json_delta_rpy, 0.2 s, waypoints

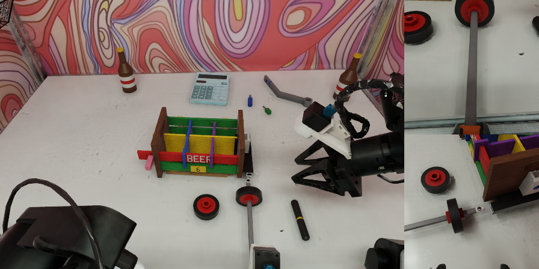R 182 -201 121, 30 72 -63, 93 -37 2, 39. L 25 -104 32, 87 -7 -49, -8 -100 -1, 14. Camera -127 -34 495, 74 2 -68, 0 -100 -3

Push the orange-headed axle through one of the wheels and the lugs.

{"right": {"position": {"x": 20.0, "y": 8.3, "z": 8.6}, "rotation": {"roll": -0.7, "pitch": 2.4, "yaw": -11.0}, "grip": 0.41}, "left": {"position": {"x": 0.1, "y": -0.1, "z": 0.2}, "rotation": {"roll": 0.0, "pitch": -0.1, "yaw": 0.0}, "grip": 0.00}}
